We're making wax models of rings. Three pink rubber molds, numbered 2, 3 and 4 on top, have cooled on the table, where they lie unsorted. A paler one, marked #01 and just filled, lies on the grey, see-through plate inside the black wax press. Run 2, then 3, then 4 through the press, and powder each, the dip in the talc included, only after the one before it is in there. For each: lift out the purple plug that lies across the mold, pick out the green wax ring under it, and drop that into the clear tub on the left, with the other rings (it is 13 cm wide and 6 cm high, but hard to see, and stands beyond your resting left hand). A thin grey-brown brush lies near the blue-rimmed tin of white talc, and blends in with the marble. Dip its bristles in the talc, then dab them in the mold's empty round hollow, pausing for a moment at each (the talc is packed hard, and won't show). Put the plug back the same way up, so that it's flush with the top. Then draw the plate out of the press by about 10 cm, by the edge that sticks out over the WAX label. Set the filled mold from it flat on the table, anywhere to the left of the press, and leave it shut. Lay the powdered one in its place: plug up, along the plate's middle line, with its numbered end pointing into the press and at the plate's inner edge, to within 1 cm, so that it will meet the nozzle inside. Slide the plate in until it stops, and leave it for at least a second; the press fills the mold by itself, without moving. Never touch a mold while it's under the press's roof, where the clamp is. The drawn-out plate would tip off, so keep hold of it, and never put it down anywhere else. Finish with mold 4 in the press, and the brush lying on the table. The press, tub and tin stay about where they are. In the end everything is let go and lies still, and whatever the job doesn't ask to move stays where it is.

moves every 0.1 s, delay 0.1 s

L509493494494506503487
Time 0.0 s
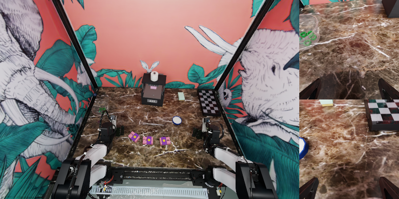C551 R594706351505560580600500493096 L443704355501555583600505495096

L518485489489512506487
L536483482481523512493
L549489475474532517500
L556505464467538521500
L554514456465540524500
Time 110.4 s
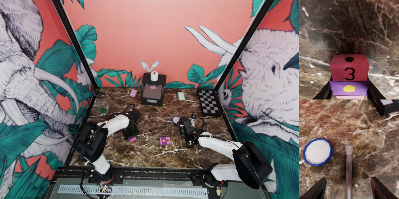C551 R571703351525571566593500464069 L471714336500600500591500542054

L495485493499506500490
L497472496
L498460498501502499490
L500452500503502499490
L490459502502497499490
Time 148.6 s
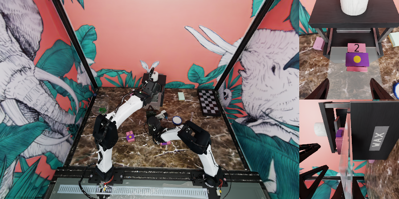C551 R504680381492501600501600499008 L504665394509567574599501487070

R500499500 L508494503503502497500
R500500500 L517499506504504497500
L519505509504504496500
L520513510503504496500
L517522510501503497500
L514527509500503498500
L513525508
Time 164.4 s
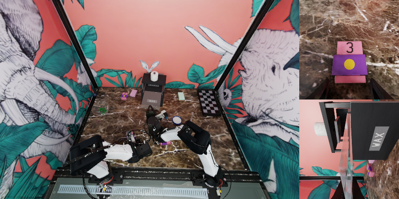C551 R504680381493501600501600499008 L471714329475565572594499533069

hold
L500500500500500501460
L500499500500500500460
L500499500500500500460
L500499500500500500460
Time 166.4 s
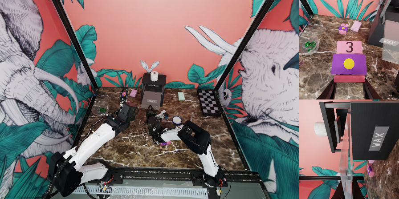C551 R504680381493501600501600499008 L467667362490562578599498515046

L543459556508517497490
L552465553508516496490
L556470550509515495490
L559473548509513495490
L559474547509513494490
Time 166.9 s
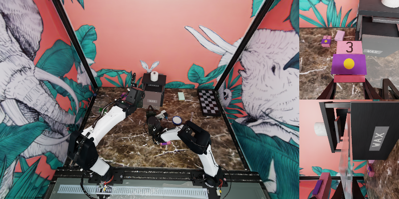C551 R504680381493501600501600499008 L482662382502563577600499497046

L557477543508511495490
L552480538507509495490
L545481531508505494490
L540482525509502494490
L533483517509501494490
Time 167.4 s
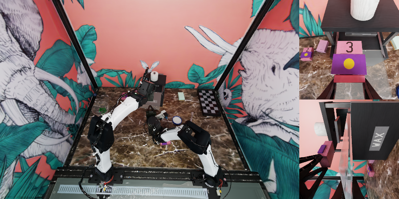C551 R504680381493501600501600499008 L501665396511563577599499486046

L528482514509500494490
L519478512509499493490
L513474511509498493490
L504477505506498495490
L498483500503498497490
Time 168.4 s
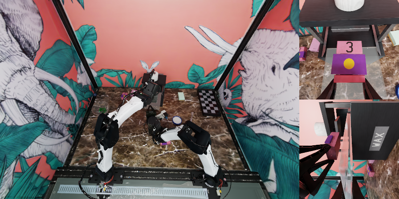C551 R504680381493501600501600499008 L505669396511566574599502484046

L504477504506499495490
L504478504506499495490
L504477504507499495490
L505477504507499495490
L505477504507499495490
L504477505507499495490
L504477505507499495490
L505476505507499494490
L500500500500500500490
hold
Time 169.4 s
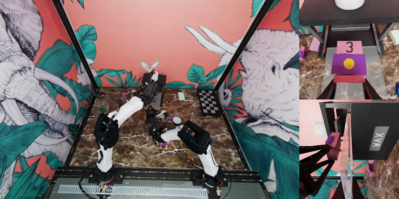C551 R504680381493501600501600499008 L505670396511567574599502484046

hold
L502495503
L503492504503500498490
L503492505503500498490
L503492505503500498490
L504487505504500497490
L505478505506499495490
L505474505507498494490
L505474505507499494490
L505474505507499494490
L505475505507499494490
L505475505507499494490
L505475505507499494490
L505474505507499494490
L505475505507499494490
L505475505507499495490
L504475505507499495490
L504475505507499495490
L504475505507499495490
L505475505507499495490
L504475505507499495490
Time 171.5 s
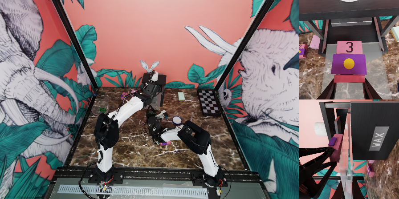C551 R504680381493501600501600499008 L504671395509569572599503484046

L503477505506499495490
L502479504505499495490
L503480503505499496490
L503480503505499496490
L503481503505499496490
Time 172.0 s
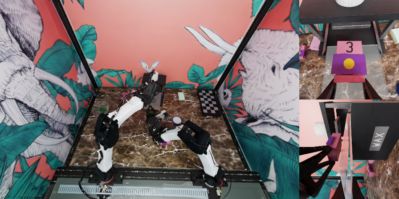C551 R504680381493501600501600499008 L505670395510568573599503484046

L502481503505499496490
L502481503505499496490
L502481503505499496490
L502481502505499496490
L503481502505499496490
L502482502504499496490
L501482502504499496490
L501483502504499497490
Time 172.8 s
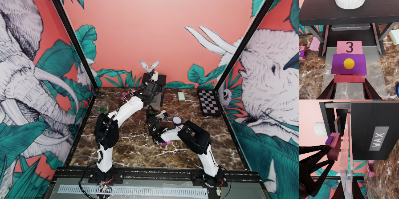C551 R504680381493501600501600499008 L505669396510567573599502484046

L501484501504499497490
L501484501504499497490
L500484502504499497490
L500485502504499497490
L500484501504499497490
L501485501504499497490
L500485501503499497490
L500485501503499497490
L500485501503499498490
L501486500503499498490
L500486500503499498490
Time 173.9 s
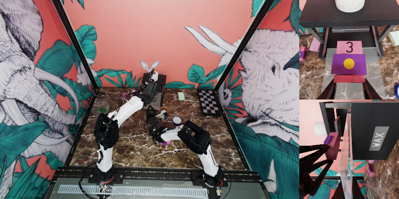C551 R504680381493501600501600499008 L505668396511566574599501485046

L500488500503499498490
L499488500503499498490
L499488500503499498490
L499488500503499498490
L504493506504497498490
L508498511505495497490
L507509511504495498490
L508522509501496500490
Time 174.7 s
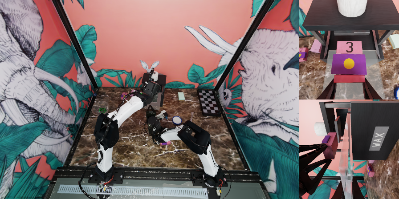C551 R504680381493501600501600499008 L505667397510564576599500487046

L506531507499497501490
L504536504497498502490
L503536502497498502490
L503532501498499502490
L503527501
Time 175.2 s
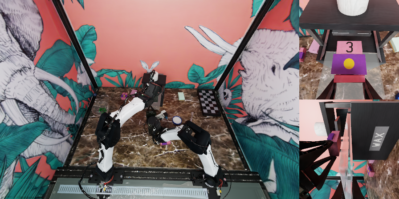C551 R504680381493501600501600499008 L506671399509562578599499490046

L503523501498500502490
L502518501497501502490
L502516501497502502490
L502516500496502503490
L502516500496502502490
L503516500496502502490
L503516500496502502490
L503516499496502502490
L503516499496502502490
L503516500496502502490
L503516499497502502490
L503516499497502503490
L503516499496502503490
L503516500496502502490
L502516500497502503490
L503516500497502503490
L504511501498501503490
L503506503499499504490
L502512503499499504490
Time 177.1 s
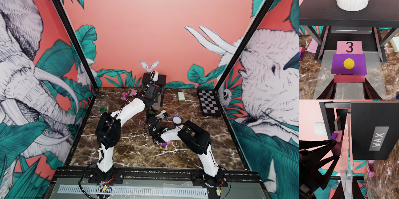C551 R504680381493501600501600499008 L507672399509562578599499490046

L502519502499499504490
L502525500497500504490
L502526500497500503490
L502524500497501503490
L502523500497501503490
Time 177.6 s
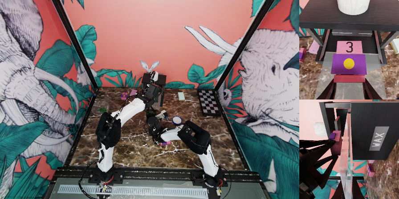C551 R504680381493501600501600499008 L506672399508561579600499491046

L503521499496502503490
L504519498496503502490
L504519497496503502490
L504519498496502503490
L503518498496502503490
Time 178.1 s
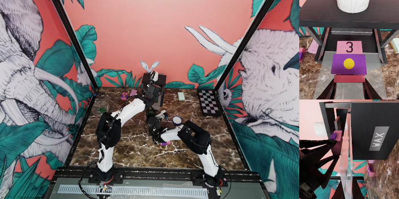C551 R504680381493501600501600499008 L507672399508561579600499491046

L503518498496502503490
L503518498496502503490
L503518498496502503490
L503518498496502503490
L503518498496502503490
L503516498496502502490
L502511498497502502490
L500505498
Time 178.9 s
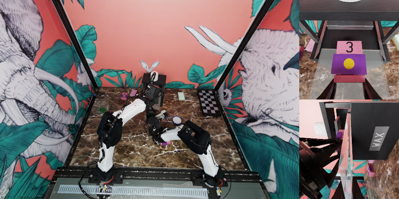C551 R504680381493501600501600499008 L507676399508563577599500490046

L500503498
L500503498
L500503498
L500503498
L500503498
L500503498
L500503498
L500503498
L500503498
L500503498
R500500500500500500508 L499503498499500501538
R500499500 L499502498499500501538
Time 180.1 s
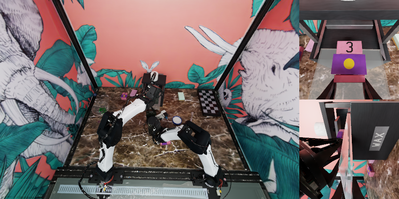C551 R504680381493501600501600499008 L507676399508563577599501489048

L498502498499500501533
hold
L495477493501498500500
L492454486502497499500
L481444473499502505500
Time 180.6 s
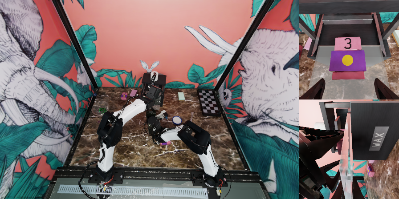C551 R504680381493501600501600499008 L507677397508566575599503487083

L471435463497506509500
L453446452492514518500
L441466443486520525500
L433484438480525529500
L430496435477527531500
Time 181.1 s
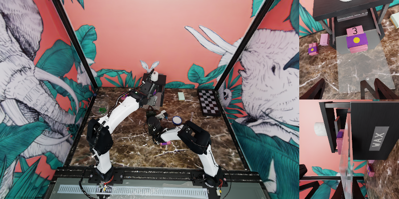C551 R504680381493501600501600499008 L496662382506574567594518471083

R500500507 L435506432474531529500
R501500514500499500500 L440511429473534526500
R502500531 L446520428473536522500
R503500546 L452525429473536518500
R505501555 L461534432473536513500
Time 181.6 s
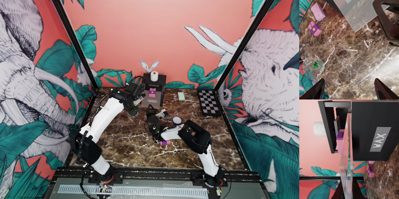C551 R504680384492501600502600499008 L471666359497592538567530432083

R505503555 L468539436474536509500
R502503543 L473544441477535504500
R500503535 L477544446479533500500
R499504524 L482539456483528497500
R498504519 L487534465487524495500
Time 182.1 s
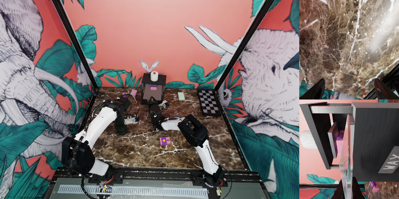C551 R508680402492502600502600498008 L457686334495600503530505405083

R499504513 L493527478492517495500
R498504509 L496522487496510495500
R498504507 L500510496500505496500
R498504506 L500502500501502497500
R498504506 L501496506504500498500
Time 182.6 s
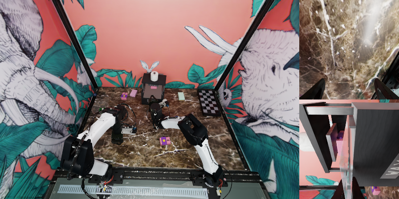C551 R508680404492502600503600498008 L454698326498600491512491401083

R498504506 L500495509506500499500
R498504506 L500495508506499500500
R498504506 L499495505504499500500
R498503505 L498494502503499500500
R499502503 L497494501
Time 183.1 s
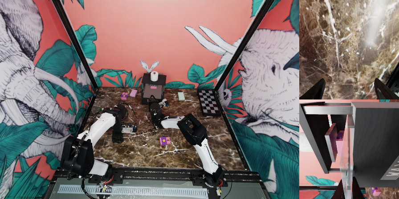C551 R508680405492502600502600498008 L455698328499600495511495401083

R499502502 L497494500
R500501502 L498494500
R500502502 L498494500
R500501502 L498494500
R500501502 L497494500
R500501502 L497494500
R500502502 L498495500
R500501502 L498495500
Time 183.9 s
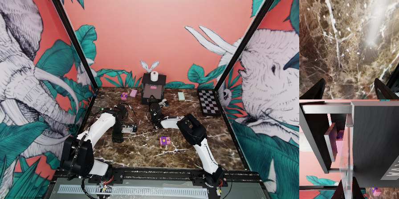C551 R508680405492501600502600499008 L455698329499600496510496401083

R500501502 L498495500
R500501502 L498495500
R500501502 L498495500
R499498500500500500540 L499497500
R498494498500500501540 L500500500500500500500
R499495497500500500540
R500498496500500500523
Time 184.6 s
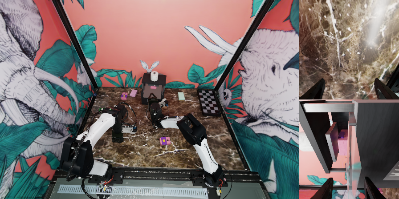C551 R507679406492500600501600500051 L455697329499600496510496401083

R501490478501501500514
R501481460502502501500
R512484443500501489500
R519481434500499479500
R539487440498496464500
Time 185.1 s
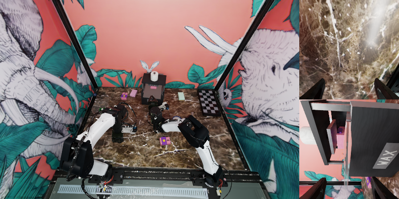C551 R508680392489505599513599497069 L455697329499600496510496401083

R555497451496494453500
R562506455494490446500
R565512455492487443500
R564517451490483442500 L518498503501497500500
R562520447488480442500 L536496507502495499500
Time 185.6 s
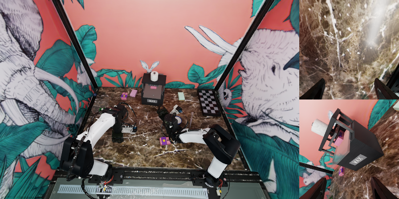C551 R529678375484518597561579495069 L455697329499600496510496401083

R562525444486476443500 L560494508503495499500
R564530441484473443500 L574493508504493499500
R564533438484470447500 L580494504503492499500
R562536436483467450500 L579495502501490500500
R552541441484469458500 L577495503502490501500
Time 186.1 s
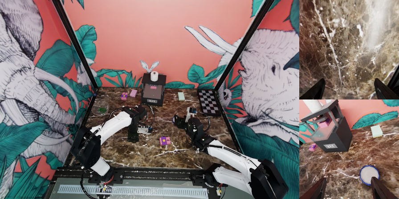C551 R556675356479538590595529510069 L481696329499600497506498400083

R541546447484471466500 L576495504502490502500
R521552461486478477500 L575495502502491502500
R507551474489485487500 L574496502502491502500
R496538483492490494500 L564503502502492501500
R496522489495494498500 L555509502501493501500
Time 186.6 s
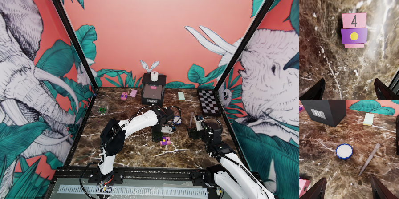C551 R571687343474557578595499531069 L519696330501600501509501400083

R498507495499498500500 L530520500500494502500
R499501498 L513526501500495502500
R500502498 L501520500500496502500
R500502498 L500512501501497501500
L501504501501499500500
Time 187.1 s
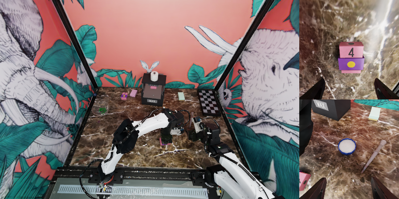C551 R570688343473558577594499534069 L527702329499600499512500401083

L500501500
hold
hold
hold
R501502499
R501503499
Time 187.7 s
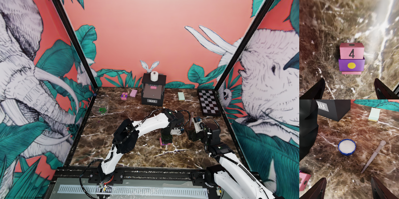C551 R570688343473557578594499534069 L527703330499600500512500401083

R502504499
R501503499
R501503499
R501503499
R501503499
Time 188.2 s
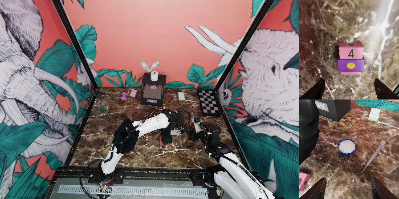C551 R570688343473557578594499534069 L527703329499600500512500401083

R501503499
R501503499
R501503499
R501503499 L503508499499501499500
R501503499 L505517498
R501503499 L505522498
R501503499 L505524498
R501503499 L505524500
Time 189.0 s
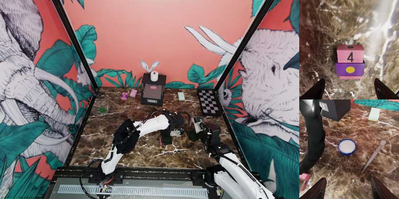C551 R570688343473557577594499533069 L527707329499600500512500401084

L504524501
L503521501
L502519500
L502513500
L502509500
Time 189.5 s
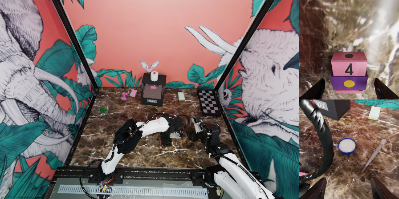C551 R570689343473557577594500533069 L527713328499600500512500401084

L501506501
L499504501499500501500
L498504501
L498504500
L499504500
L499504500
L498504501
L498504501
L498504501
L499504500
L499504500
L499503500
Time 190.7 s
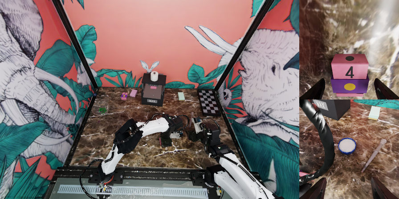C551 R570689342473558577594500533069 L528714329500600500512500401084

L499502501
L499502501
L499502501
L499502500
L499502500
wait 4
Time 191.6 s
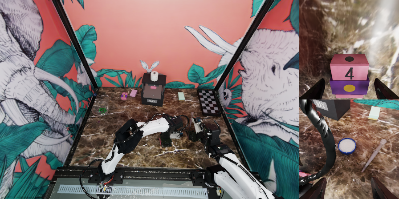C551 R570689343473557577594500533069 L527714328499600500512500401084

hold
hold
L502498501
hold
hold
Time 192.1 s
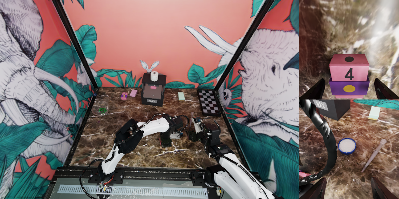C551 R570689343473557577594500533069 L527714328499600500512500401084

hold
hold
L501500499500500500460
L501499499501500499460
L501499500501500499460
